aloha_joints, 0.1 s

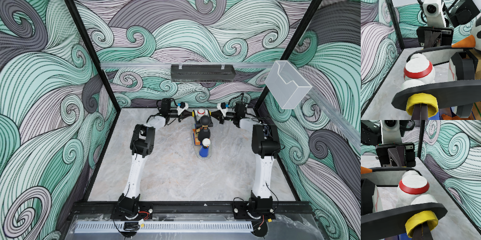R joints 0 131 92 14 -71 -31, 537 -143 154, 30 95 -13, 95 -28 12, 0. L joints -16 143 112 13 65 25, 535 -10 154, 13 -98 -12, -98 -11 -15, 0. Camera -138 68 869, 66 -1 -75, 0 -100 0
[-0.279, 2.499, 1.954, 0.218, 1.139, 0.444, 0.00, 0.008, 2.288, 1.598, 0.241, -1.241, -0.539, 0.00]

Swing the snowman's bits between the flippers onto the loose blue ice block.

[-0.247, 2.502, 1.952, 0.212, 1.160, 0.439, 0.00, -0.025, 2.285, 1.602, 0.212, -1.237, -0.555, 0.00]
